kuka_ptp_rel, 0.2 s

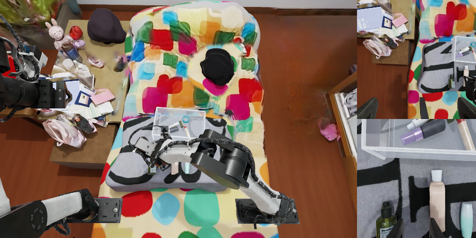R joints 65 135 82 -29 21 66, 239 62 103, 39 -2 -92, -4 -100 1, 30. L joints 14 77 98 -84 6 12, 273 357 493, 48 0 -88, 1 -100 1, 94. Camera -32 7 964, 45 0 -89, 0 -100 1

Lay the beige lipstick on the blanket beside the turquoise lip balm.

R: PTP_REL {A1 -4.10, A2 -1.85, A3 -1.54, A4 0.46, A5 -2.66, A6 -8.13}
R: GRIP(29.2)
